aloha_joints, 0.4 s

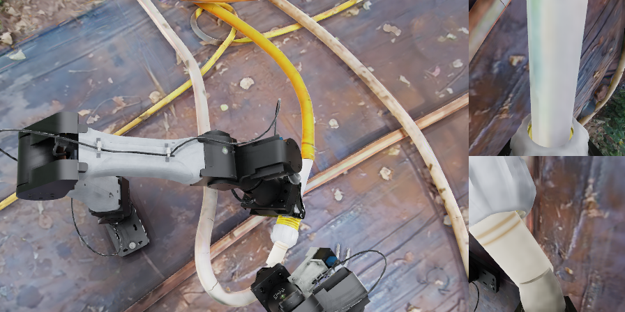R joints 9 79 60 -69 -28 -2, 212 -80 141, -5 47 -88, 19 -86 -47, 25. L joints -21 83 53 -26 21 -77, 312 7 131, 36 -53 -77, 62 -48 62, 46. Camera 150 -75 1003, 13 25 -96, 89 -45 0
[-0.375, 1.448, 0.928, -0.453, 0.374, -1.338, 0.50, 0.155, 1.386, 1.042, -1.204, -0.496, -0.043, 0.27]

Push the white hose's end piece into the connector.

[-0.374, 1.448, 0.928, -0.453, 0.372, -1.338, 0.00, 0.197, 1.481, 1.167, -1.303, -0.425, -0.076, 0.00]
